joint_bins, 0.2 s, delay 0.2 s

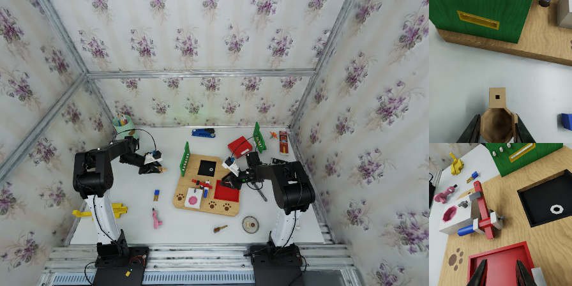R joints 10 107 50 -10 -58 -36, 314 -108 62, 6 86 -50, 87 -30 -40, 30. L joints 6 123 84 -54 44 92, 394 229 55, 4 -69 -72, -100 -7 2, 34. Camera -127 -60 887, 64 -1 -77, -1 -100 0

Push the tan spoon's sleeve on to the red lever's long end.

128 128 128 128 128 128 86 100 119 127 126 106 112 0
